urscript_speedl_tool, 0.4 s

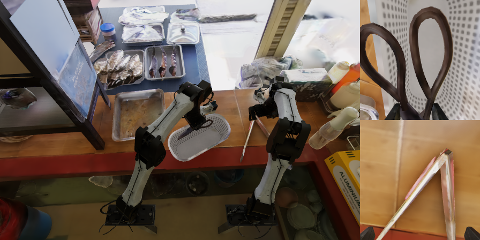R 391 813 560, -5 99 13, 98 3 18, 93. L 59 761 482, 11 99 5, 49 -1 -87, 34. Camera 923, -1 83 56, 100 1 0

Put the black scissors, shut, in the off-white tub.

speedl(in_tool([0.009, 0.026, 0.017, -0.08, 0.05, 0.24]), a=5) # right
rq_move(0) # right
speedl(in_tool([0.031, 0.036, 0.016, -0.03, 0.01, 0.15]), a=5) # left
rq_move(191) # left
